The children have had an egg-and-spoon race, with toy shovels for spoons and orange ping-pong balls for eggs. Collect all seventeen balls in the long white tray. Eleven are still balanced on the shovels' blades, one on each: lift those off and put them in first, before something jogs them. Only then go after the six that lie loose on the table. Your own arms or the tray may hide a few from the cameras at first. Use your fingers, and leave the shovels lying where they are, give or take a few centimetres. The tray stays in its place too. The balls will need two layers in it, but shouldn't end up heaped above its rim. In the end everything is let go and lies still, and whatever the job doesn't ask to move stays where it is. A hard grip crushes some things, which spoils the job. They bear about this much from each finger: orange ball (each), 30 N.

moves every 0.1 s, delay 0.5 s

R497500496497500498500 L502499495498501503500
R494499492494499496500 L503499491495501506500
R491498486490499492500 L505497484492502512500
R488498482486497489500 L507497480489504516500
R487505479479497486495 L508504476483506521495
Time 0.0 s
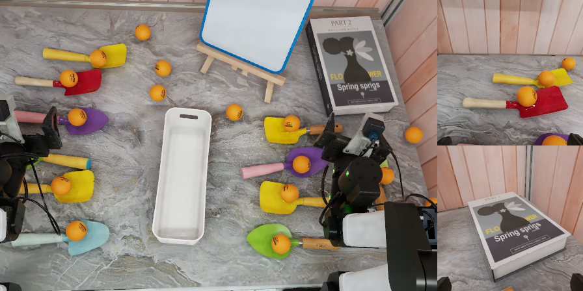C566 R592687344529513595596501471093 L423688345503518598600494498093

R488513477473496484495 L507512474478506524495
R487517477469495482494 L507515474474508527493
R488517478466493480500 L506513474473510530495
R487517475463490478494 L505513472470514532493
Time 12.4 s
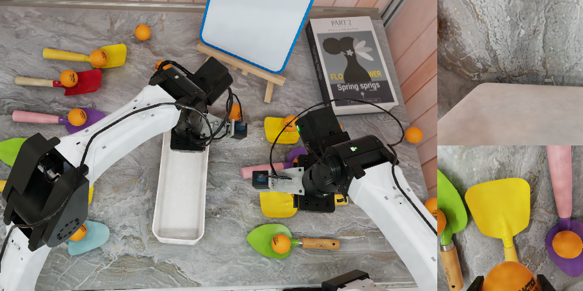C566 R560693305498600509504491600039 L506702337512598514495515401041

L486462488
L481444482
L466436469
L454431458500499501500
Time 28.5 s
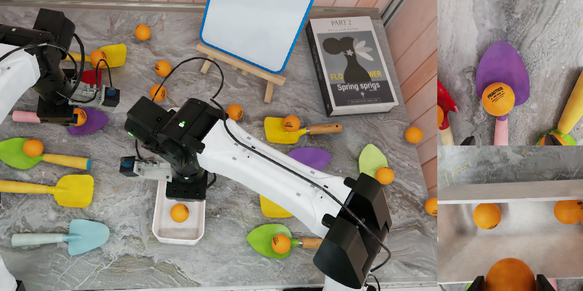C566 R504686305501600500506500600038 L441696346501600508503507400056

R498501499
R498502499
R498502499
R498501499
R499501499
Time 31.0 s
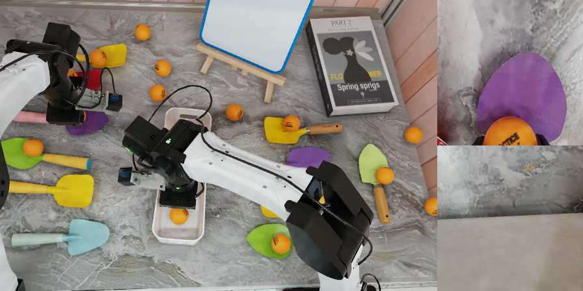C566 R500705306501600500506500600048 L440711352501600509503508400039

R575473459498510498500 L548429462502502499500
R578493459497512497506 L562442454500503500500
R574501461498513498506 L565455451
R570507463499513499506 L564465452497499501500
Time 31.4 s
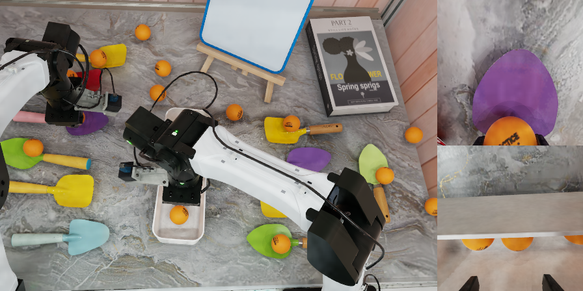C566 R505689303499600501507499600048 L440707349501600506503506400038

R568510464500513500500 L562467453498498501500
R562516468500511500500 L561467456500497501500
R557521471499510500500 L561470457500496502500
R538527482499506499500 L558480460500496502500
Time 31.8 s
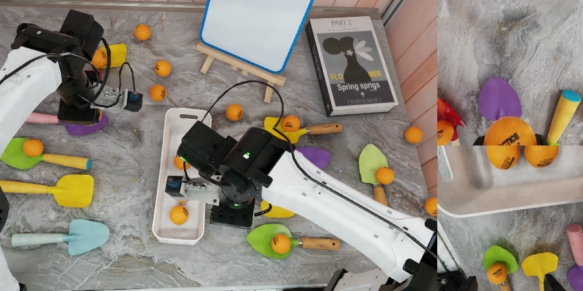C566 R529683291501600500517500599054 L459689340503600508496508400038

R522531491499503499500 L555493463498495503500
R507526499 L537511473498495504500
R499519504 L524521484498494504500
R496509506502499502500 L509521494500495503500
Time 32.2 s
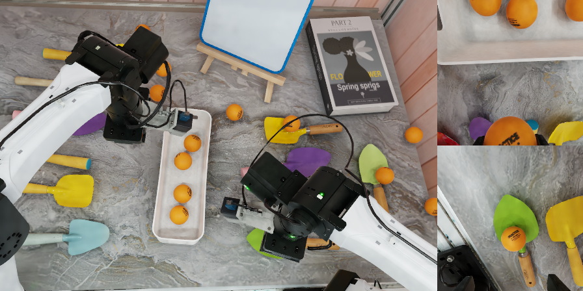C566 R548687282500600501529499596056 L480681329504600507491508401038

R497504505 L503518501501495503500
R499502503 L502512502502497502500
R501502501 L502506503503497501500
L500503501502498501500
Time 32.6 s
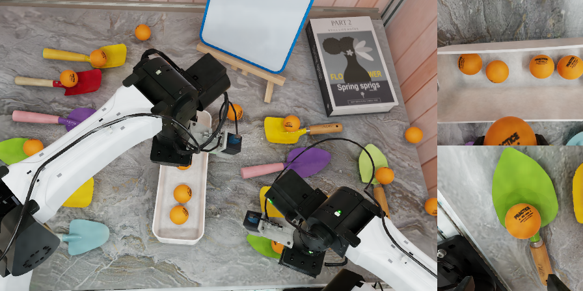C566 R557697277503600498534501594056 L500681317504600505490505401038

R502501500 L499502501502498501500
R502501499
R502501499
hold
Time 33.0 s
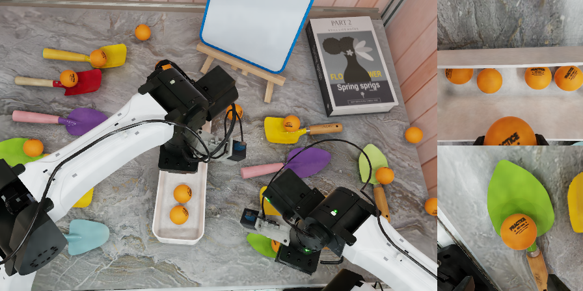C566 R555698279501600499534500594056 L501685317502600504492504400038

R502501499
hold
hold
L500498500
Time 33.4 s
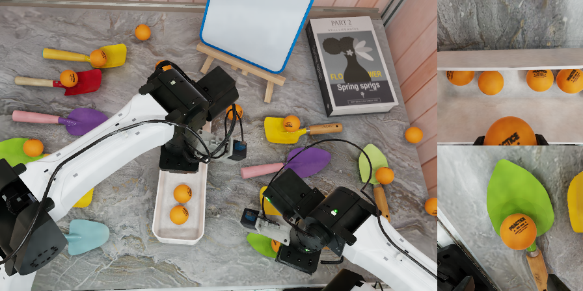C566 R556698279501600499534500594056 L501685318503600505493505400038

L500498499
L501498499
L501497499
L501497499
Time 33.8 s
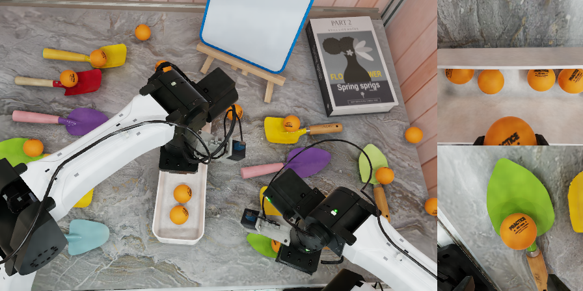C566 R556698279502600499534500594056 L500686318501600505494505400038

L501497499
L501497498
L501497498
L501497498
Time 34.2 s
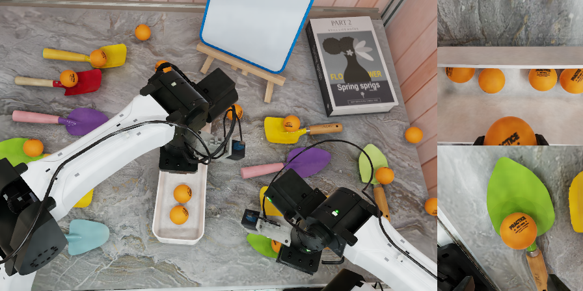C566 R556698279501600499533500594056 L500686318501600506495506400038

L501496499
L501496499
L501496499
L501496499
L501496499
L501496499
R497511503 L502507500
R495522506 L502517501
R493530508 L503530502
R491532511 L505535504
R490526512503500502500 L508533507
R490521512503500503500 L509530509502501498500
R491513510503500502495 L508525508
R493509508502500502495 L506523506
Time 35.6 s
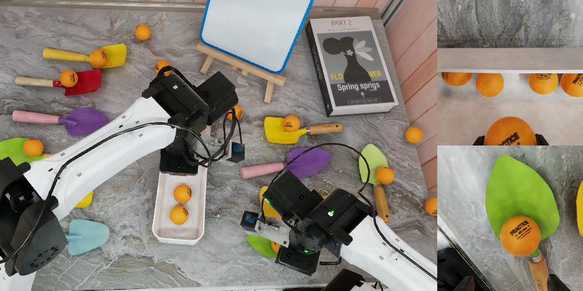C566 R556704278503600497533502594056 L500691317499600504495504400038

R495505505502499501493 L503521504500501500514
R497503503501500500493 L502520503499500501511
R499502501500499500493 L501517502499500502506
R500502501500500499493 L500514502
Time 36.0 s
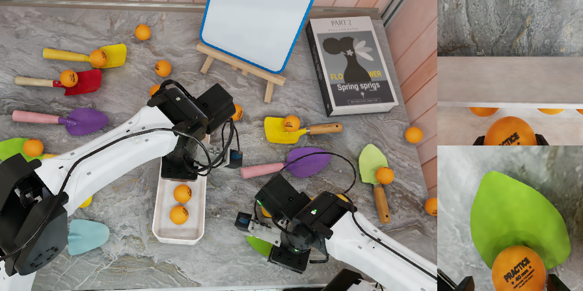C566 R555710280502600498533501594056 L501697318501600506495506400038

R500502500499500499493 L498502499
R500502500499500499493 L497490497
R502490497499500499495 L492470498
R504478495 L488451501
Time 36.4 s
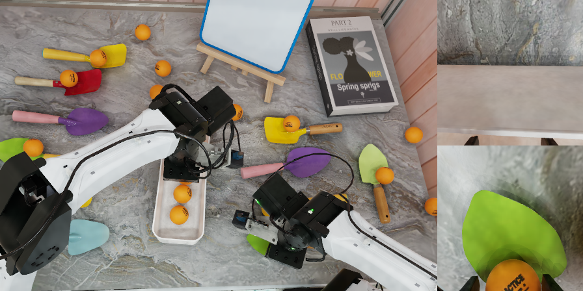C566 R553712282501600500534500594045 L502700320503600508495508400050

R502456493500498500500 L474446516501497498500
R499438491500497500500 L460448528502494497500
R481435494499494498507 L446464543502490495500
R467440495496491496500 L444477553503488493500
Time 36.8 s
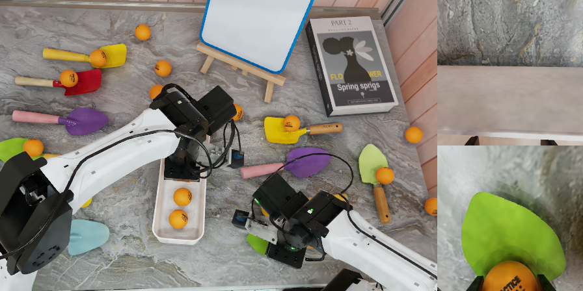C566 R553712282501600500533500594039 L502699320502600508495508400050

R450458502495490494500 L450491557504487490500
R441472510495492494500 L457498559505488487500
R435484515497492495500 L463501563507488484505
R431487519499491498500 L465504566508487482505
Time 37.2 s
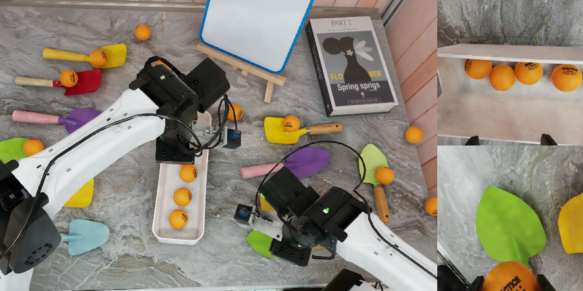C566 R551698283497600504532497595039 L496684326505599511500511401050

R432492519500492499500 L466507568508487481500
R435496518500493498500 L467511571507487481500
R449503514499494498500 L467514573507488481500
R460508510499496498500 L467515573507489482500
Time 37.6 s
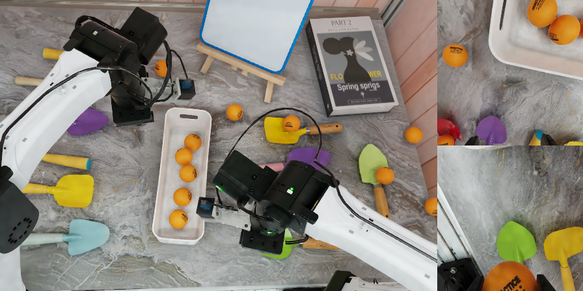C566 R533685285499600501518500598039 L477681343509598516519514403050

R479512504499497497500 L471520567506491483500
R488513501499498498500 L474524561505493485500
R493509499 L485530545503495487500
R494505499 L493533532502497490500
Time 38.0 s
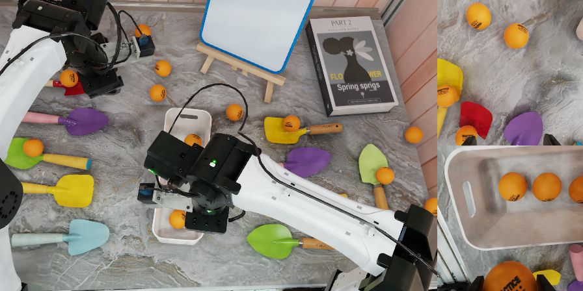C566 R510683292499600501509500600039 L462682362520595526539517409054

R496505498 L500528519501499492500
R496505498 L502523514502500494500
R496505498 L502519510501500495500
R497505498 L500517507500500496500
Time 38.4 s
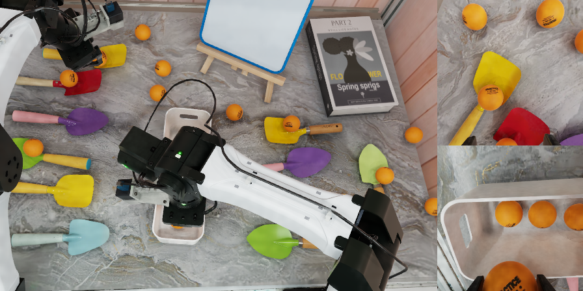C566 R503686294501600499508500600039 L449689383529589534552516416054

R496505498 L500513507500500496500
R497505498 L499513506499500496500
R497505498 L499513505499500497500
R497505498 L499513505499500497500
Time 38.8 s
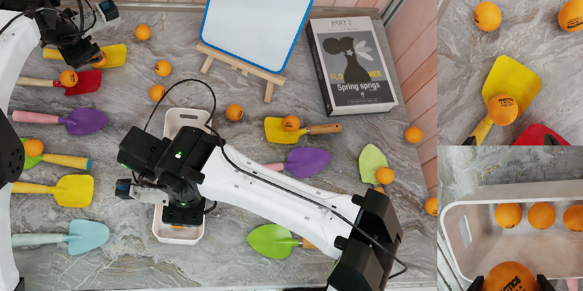C566 R503686294501600500508500600039 L449694386531588536553515417054

R497505498 L498513505499499497500
R497505497 L498513505499499497500
R497505498 L498513505499500497500
R497503498 L498513505499500497500
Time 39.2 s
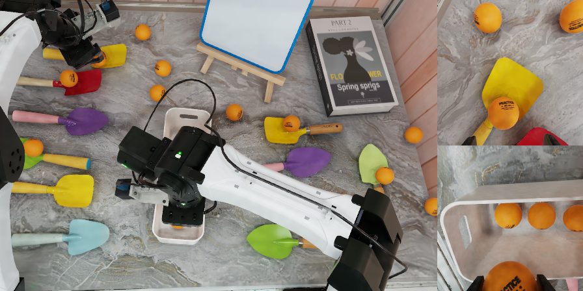C566 R503686294501600500508500600039 L449694386532587536553515417054

R498502499 L498513505499500497500
R498502499 L499513505499500497500
R498502499 L498513505499500497500
R498502499 L498513505499500497500
R498502499 L498513505499500497500
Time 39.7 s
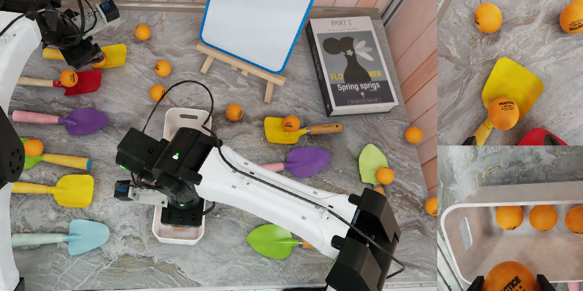C566 R503687294501600499507501600039 L449694387532587537554515417054

R498502499 L498513505499500497500
R499501499 L498513505499500497500
L498511504
L498507503
L500501502
L501499501
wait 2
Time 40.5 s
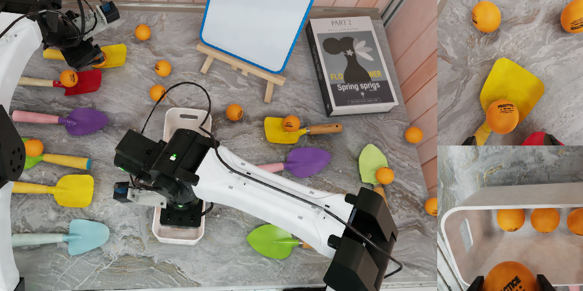C566 R502687293502600499507501600039 L449696387533587536554513417054

hold
hold
hold
hold
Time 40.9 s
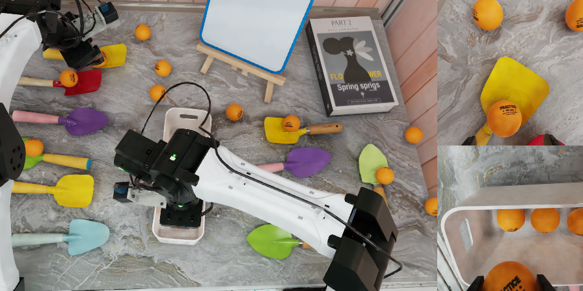C566 R502687293502600499507501600039 L449697388534587536554513417054

hold
L500498500
R498508504 L498508504
R498517507 L497518507
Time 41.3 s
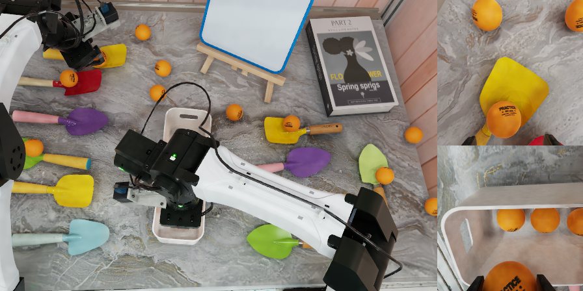C566 R502687293502600499506501600039 L449698388534587536554513417054

R497529508 L496528509
R499539508500500499500 L496537509
R499539506 L497535507
R498533507 L499527507
R498523507 L500516506
R499518506 L500510505
R502514505500501499514 L500508503501500500495
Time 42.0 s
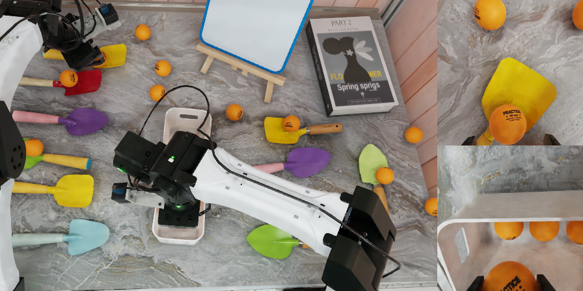C566 R501691294501600500505500600039 L449701389535586536554513417054

R504512504500501499511 L500508501500500500495
R505510503500501498507 L500507500499501500493
R506508502 L499504501499501501493
R508495501 L499504501500500501493
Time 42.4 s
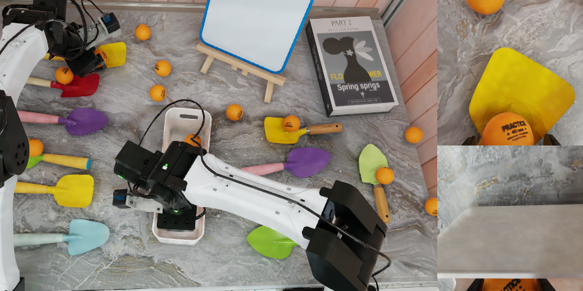C566 R499700295501600500504500600039 L448709391534587536555513417054

R510483500 L499503501500500501493
R517463504 L499502501500500501493
R524444508 L499502501500500501495
R543442521 L499491499
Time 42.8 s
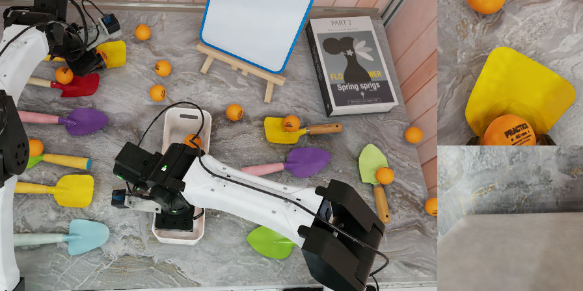C566 R499702295500600500504500600050 L448710391535587536555513417045

R561447531501501499500 L499479496
R574467539501499497500 L504461485499502503500
R576483542501497496500 L509444475499504505507
R573497543502495497500 L520433459500508508500
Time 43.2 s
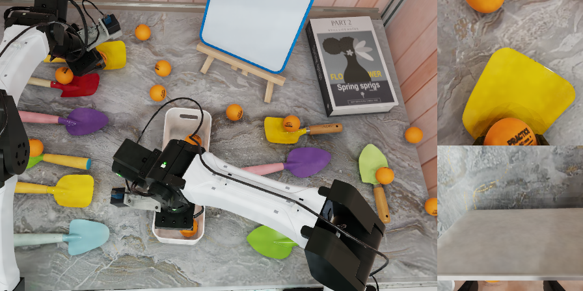C566 R499697296500600500504500600050 L448710391535587536555513417039

R572505543502494497500 L529427448501510511500
R570506545503493498506 L540439435500514514500
R566504548505493499506 L543457428497515516500
R564507549505492500505 L539475426495515518500
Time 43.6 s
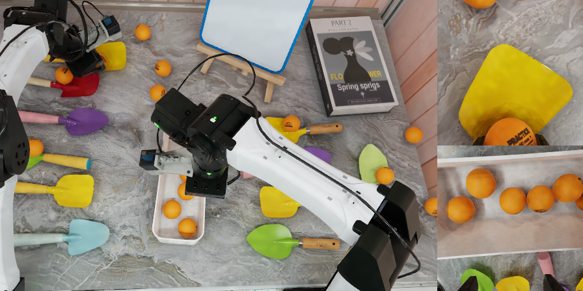C566 R514682309498600502508498600050 L448710388534588533555510417039

R562511550505492499500 L533482427494515519500
R555519549503492499500 L530481428494515520500
R549524547503493499500 L530477428494516519500
R533529536503494500500 L530476427494516518500
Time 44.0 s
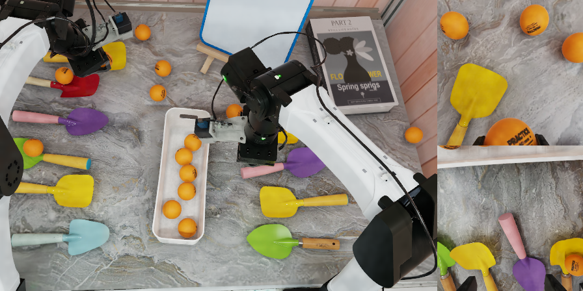C566 R540684327500600504509497600055 L461688372531590530543514411039

R520531526502495501500 L528476425494515518500
R508526515502496501500 L527477425494514517500
R502524507500497501500 L527475427495512516500
R501517501 L526479433496509513500
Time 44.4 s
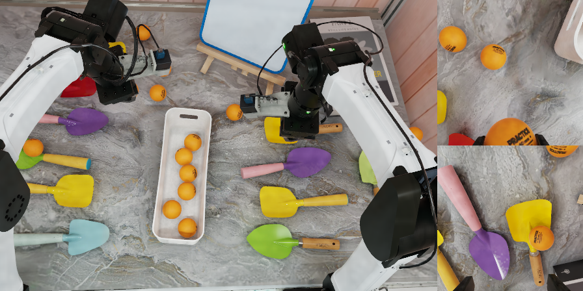C566 R557687341500600506507494600056 L474686353523595519527513405039

R501511500 L523484438497507511500
R501508498 L513499455498504509500
R502508496 L506509472499502508500
R502508495 L498513487500500506500
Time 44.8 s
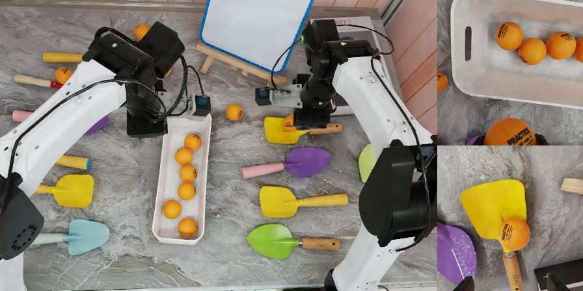C566 R564695349500600509503491600056 L489682331511599508506507400039

R502508495 L495511497501499505500
R502508494 L496505501503499503500
R502508494497501501500 L496500502503499503500
R502508494497501501500 L495499501503500503500
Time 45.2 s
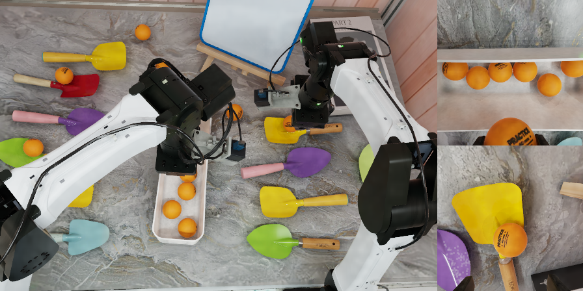C566 R564697351500599511502489599056 L501681313505600502494502400039

R502508494497501501500 L495497500502500503500
R502508494497501501500 L495497500502500503500
R502507494497501500500 L495497499502500503500
R502506495 L495497499502500503500
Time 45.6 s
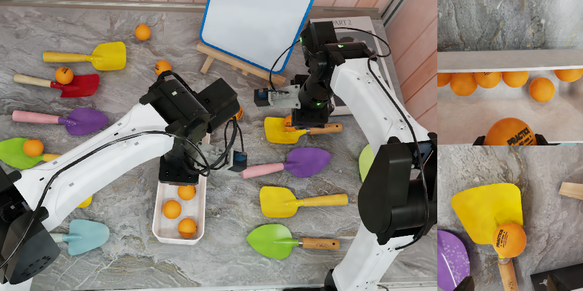C566 R564697351500599511502489599056 L501685311502600500494500400039

R502505497 L495497499502500503500
R503505497 L494497499502500503500
R502505497 L494497499502500504500
R502505497 L494497499501500503500
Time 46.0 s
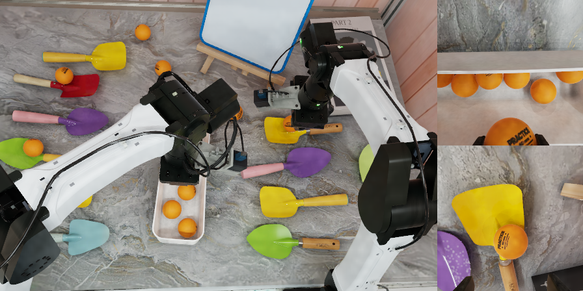C566 R564697350500599510502490599056 L501685311503600501495501400039

R502505497 L494496499501500503500
R502505497 L495496499
R502505497 L495496499
R502504497 L495496499
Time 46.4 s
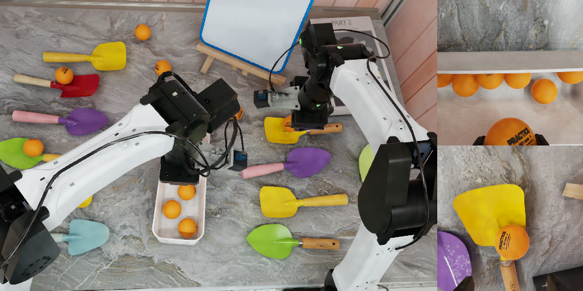C566 R564698350500599510502490599056 L501686312502600501495501400039

R502503497 L496496499
R501501498 L496496499
R500501498 L496496499
L496496500
L496496500
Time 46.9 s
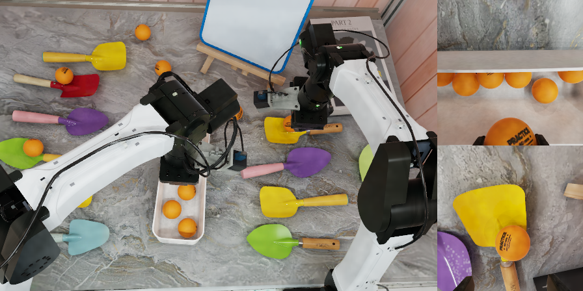C566 R564698350500600509502491600056 L501686312502600501495502400039

L496496500
L497496499
L497496499
L497496499
L497496499
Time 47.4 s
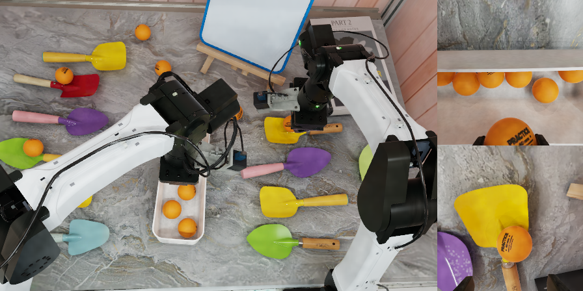C566 R564698350500600509502491600056 L501686312502600502495502400039

L496498491
L497500484499501502500
R501510502 L498509477
R501520504 L500514473498501501500
R500529506 L502522480
R500532509 L506528489
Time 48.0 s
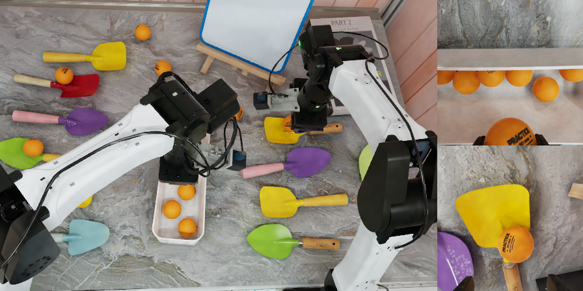C566 R564699349500600509502491600056 L500686312501600502495502400039

R500526510 L508528497501499496500
R500520510 L510525501502499495500
R500512509503500501495 L511517503502500495500
R500507508502500501495 L509514502501500496500
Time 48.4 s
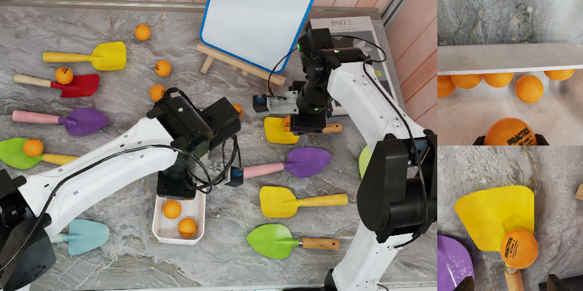C566 R564702349500600507502493600056 L499690305495600498494498400039

R500504506502500501493 L508510500501500497514
R501502504501500501493 L506510499500501498511
R501501503501500501493 L504509497499501499506
R501501502500500500493 L503507497
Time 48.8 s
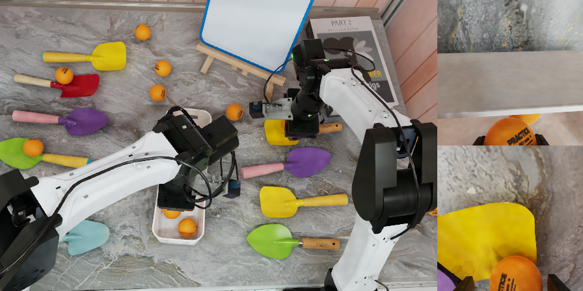C566 R564711350500600507502493600056 L499699303495600498495498400039

R501501501500500500493 L500496495
R500501501500500500493 L499484494
R501491499500500500495 L494465496
R501482498 L490446499
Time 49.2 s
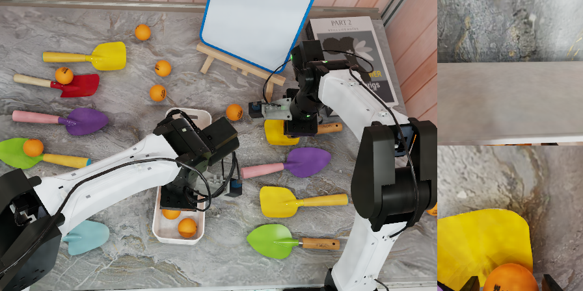C566 R564712351500600508502492600046 L500701304498600500495500400050

R498466493 L475440512500501499500
R495451489 L459440521501501500500
R484441481502500500507 L443456535501501501500
R475437473502501500500 L437471541501502502500
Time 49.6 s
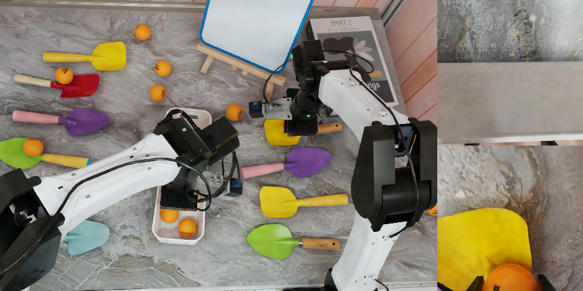C566 R564712351500600508502492600039 L500699304498600500495500400050

R463447463 L438487545502504502500
R460457458498501500500 L442494547504505501500
R460468456497503499500 L446496550506506500500
R460475454497504499500 L448498553507507500500
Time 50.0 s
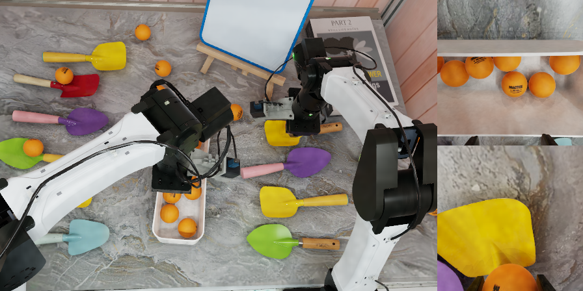C566 R564707349500600506502494600039 L495683310500600502497502400050

R459479454497505498500 L450499556508507499505
R459481454498505498500 L451502559508507500505
R460482455498506498500 L451507560506507500500
R461482456499506499500 L451509560506506500500
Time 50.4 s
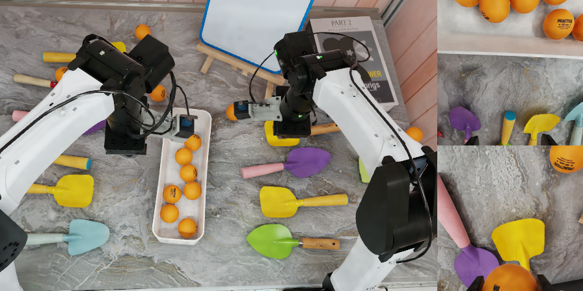C566 R551693340498600507500493600039 L474680325498600503502503400050

R461482457499507499500 L451511560506506500500
R460480459500507499500 L451512558506506500500
R458479461501507500500 L458518554505506500500
R457480462501507500500 L463523550503506499500
